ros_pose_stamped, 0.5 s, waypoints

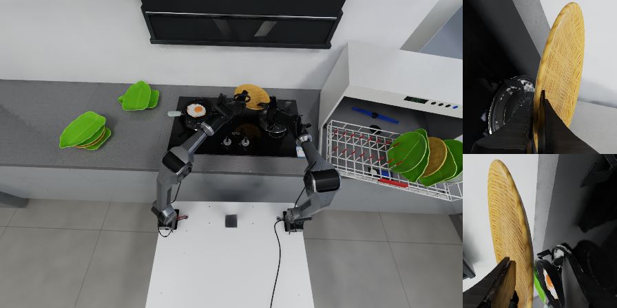R 461 -138 162, 76 50 -42, -46 -5 -89, 39. L 464 -44 184, 73 -38 -57, 40 -44 80, 5. Camera -177 6 865, 48 0 -88, 1 -100 1
right_pose: {position: {x: 0.4610, y: -0.1376, z: 0.1615}, orientation: {x: -0.695, y: 0.474, z: -0.202, w: 0.501}}
right_gripper: {position: 0.0395}
left_pose: {position: {x: 0.4640, y: -0.0442, z: 0.1840}, orientation: {x: 0.802, y: 0.377, z: 0.280, w: 0.370}}
left_gripper: {position: 0.0048}

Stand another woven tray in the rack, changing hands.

right_pose: {position: {x: 0.4646, y: -0.1401, z: 0.1715}, orientation: {x: -0.691, y: 0.469, z: -0.219, w: 0.504}}
right_gripper: {position: 0.0000}
left_pose: {position: {x: 0.4634, y: -0.0443, z: 0.1825}, orientation: {x: 0.804, y: 0.375, z: 0.280, w: 0.367}}
left_gripper: {position: 0.0000}
